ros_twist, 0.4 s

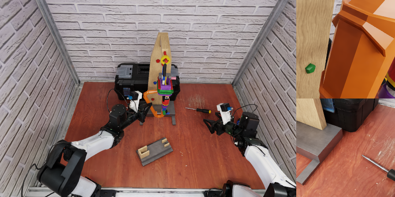R 336 -264 177, 77 49 -41, 51 -86 -5, 81. L 374 58 237, 69 -72 -5, -69 -68 23, 16. Camera -116 65 887, 63 -1 -78, 1 -100 1

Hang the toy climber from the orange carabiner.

right_twist: {linear: {x: -0.022, y: -0.123, z: -0.069}, angular: {x: -0.03, y: 0.05, z: -0.72}}
right_gripper: {position: 0.081}
left_twist: {linear: {x: 0.000, y: 0.000, z: 0.001}, angular: {x: 0.00, y: 0.00, z: 0.00}}
left_gripper: {position: 0.001}
